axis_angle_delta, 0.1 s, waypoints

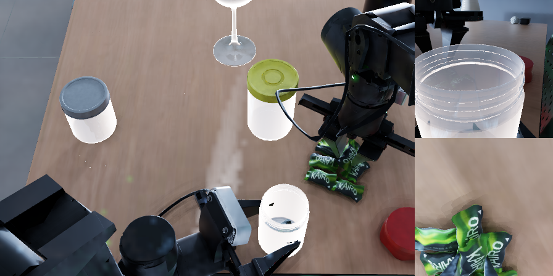R 456 -148 28, 1 1 -100, -53 -85 -1, 18. L 334 -41 43, 43 -90 -3, -90 -43 -2, 63. Camera -1 5 705, 58 6 -81, 4 -100 -5

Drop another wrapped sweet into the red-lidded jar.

right position: -2.8 2.0 8.1; rotation: 0.14 -0.52 0.84 6.4; gripper: 1.2
left position: 0.0 0.1 -0.4; rotation: 0.62 0.76 0.20 1.2; gripper: 2.3
